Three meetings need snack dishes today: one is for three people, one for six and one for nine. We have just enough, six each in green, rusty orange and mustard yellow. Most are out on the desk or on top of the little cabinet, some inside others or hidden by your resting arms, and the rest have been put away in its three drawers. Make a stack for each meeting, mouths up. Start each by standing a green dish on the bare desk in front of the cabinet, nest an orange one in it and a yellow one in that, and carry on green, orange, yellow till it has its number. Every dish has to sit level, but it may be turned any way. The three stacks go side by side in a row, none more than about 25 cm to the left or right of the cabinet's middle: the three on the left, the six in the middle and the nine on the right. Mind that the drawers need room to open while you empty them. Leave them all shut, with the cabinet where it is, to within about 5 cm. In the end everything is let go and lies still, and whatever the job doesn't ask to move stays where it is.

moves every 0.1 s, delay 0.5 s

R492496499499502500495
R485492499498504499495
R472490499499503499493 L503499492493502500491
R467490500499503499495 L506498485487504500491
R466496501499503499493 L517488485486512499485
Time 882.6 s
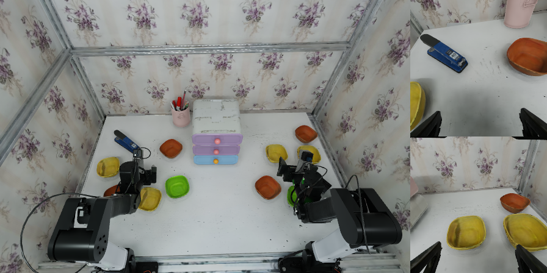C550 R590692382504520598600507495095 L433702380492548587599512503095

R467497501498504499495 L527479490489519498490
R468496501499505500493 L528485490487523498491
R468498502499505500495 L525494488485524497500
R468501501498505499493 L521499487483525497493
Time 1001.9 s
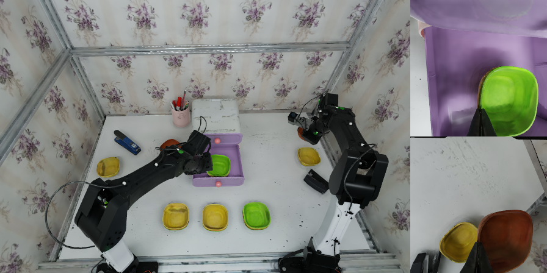C550 R606686405498592539557469576002 L501687370531583545594466497002

R466489463503488502499 L496465494497499502498
R466490462503488503499 L497460492
R467491461502488503499 L495461490498499502498
R467493459502489503499 L495463489498498502498
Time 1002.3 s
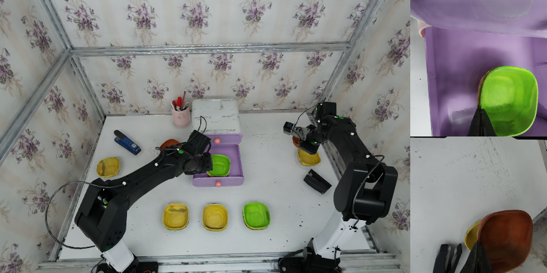C550 R598685393493592539549469582002 L501686370531584545594467497002

R467494458501489503499 L493469482497495503498
R467496456500489503499 L491473477497492503498
R468497455499490503499 L490484467497492503498
R470498453498490503499 L490491461497492503498
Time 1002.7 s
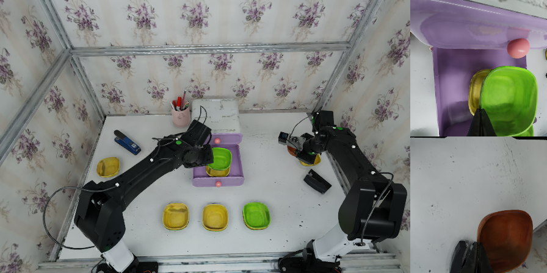C550 R590683381489591539540468586002 L501672370532583546594465497002

R471499452497491503499 L493497458498495503498
R472500453497491503499 L495505457498496503498
R472501453497492503499 L496515458498497504498
R473502453497493503499 L496521459498497504498
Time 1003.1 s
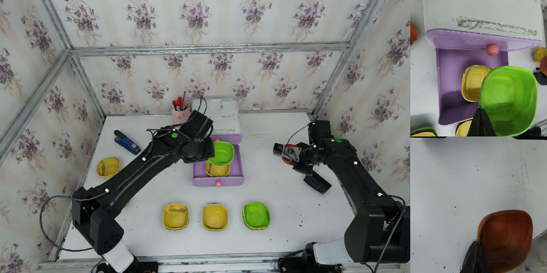C550 R582682369486591539532467589002 L502660364531583547594465501002

R474502454498494502499 L496527464498496503498
R477502455498496502499 L495530468499494503498
R478504456498496501499 L496535473499494502498
R479505457498496501499 L498538477500494502498
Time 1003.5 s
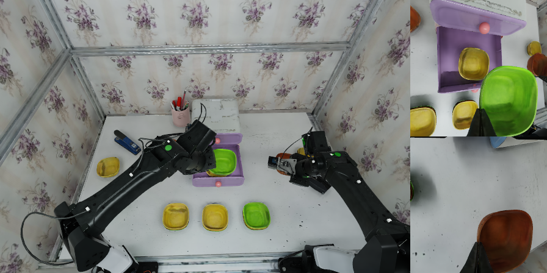C550 R574682357481591537522467592002 L503656349532582547593463500002

R478508458498493501499 L498541481501493501498
R478509458498492501499 L499541484502493501498
R487508470498496501499 L500529493502494500498
R489509473498497500499 L500525497503494500498
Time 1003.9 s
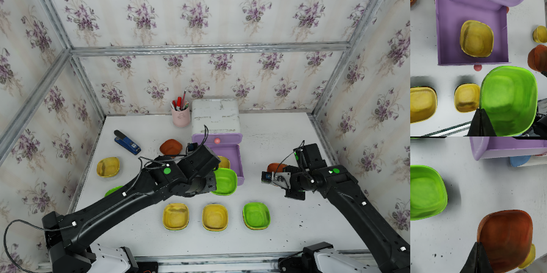C550 R565681345476590537514466593002 L502663335530585544594466501002

R491510476498498500499 L501524499503495499498
R489511474499496500499 L498528497502495501498
R494508480 L498523498502496501498
R497507484499500501499 L499519500502496501498
